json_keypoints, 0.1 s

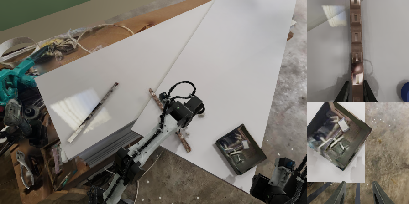R 307 -258 325, 53 -2 -85, -5 -100 -1, 42. L 445 142 233, 35 40 -84, 79 -61 4, 21. Camera 97 52 970, 46 21 -86, 42 -91 0
{"right": {"points": [243.9, -255.7, 427.2, 309.1, -226.9, 325.8, 305.8, -289.0, 325.1]}, "left": {"points": [402.4, 93.3, 334.1, 461.2, 129.1, 233.8, 428.6, 154.1, 232.0]}}

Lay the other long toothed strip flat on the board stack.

{"right": {"points": [243.8, -255.7, 427.3, 309.0, -226.6, 325.9, 305.8, -289.1, 325.2]}, "left": {"points": [383.1, 95.5, 385.3, 448.7, 133.9, 291.9, 433.7, 146.7, 288.8]}}
